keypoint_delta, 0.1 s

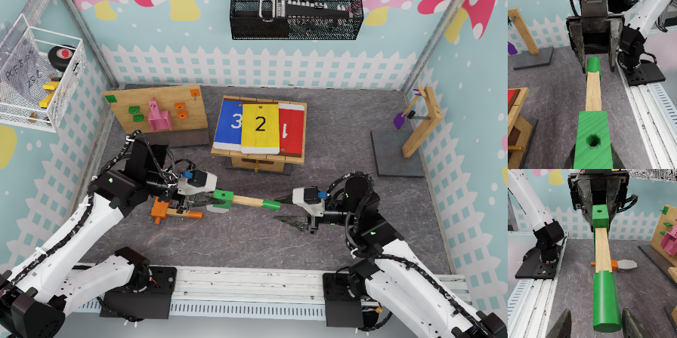R 59 687 271, -99 13 10, 9 -8 99, 41. L -79 661 292, 93 37 -6, -11 12 -99, 20. Camera 922, 0 87 48, 100 0 0

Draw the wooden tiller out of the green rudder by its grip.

R492497503498496504503491512 L500500500502498520498502480
